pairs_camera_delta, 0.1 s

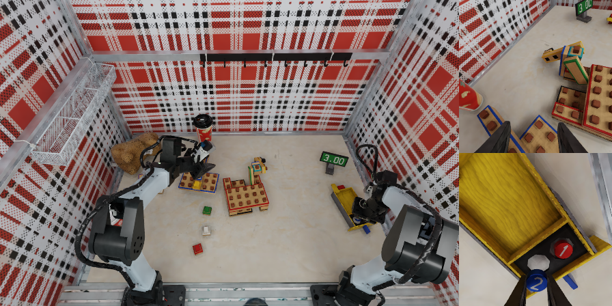R 495 242 891, 7 51 85, 91 31 -26, 22. L -78 33 908, 69 -7 72, 52 74 -42, 47. Camera 899, -1 -64 -77

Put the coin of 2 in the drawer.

R: position x=+3 y=+3 z=+6 rotation rx=+0.2 ry=+0.8 rz=+0.9 grip=-13 | L: position x=+0 y=+0 z=+0 rotation rx=-0.1 ry=+0.0 rz=+0.0 grip=+1
